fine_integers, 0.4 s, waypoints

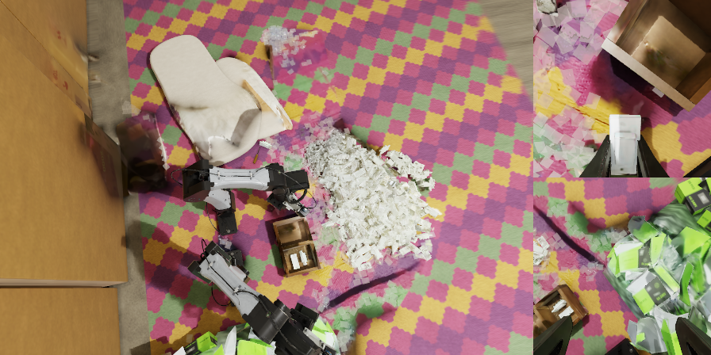R 184 -335 313, 38 -29 -88, -62 -78 -1, 92. L 233 93 108, 14 -14 -98, -78 -62 -2, 22. Camera 107 -188 1292, 6 32 -95, 98 -20 0
18436,-33528,31348,27402,-9595,6996,9220,23350,9331,10822,27540,-13291,2905,2237

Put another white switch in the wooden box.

18427,-33509,31326,27410,-9592,6982,9220,22765,647,10140,22875,-19384,2389,0
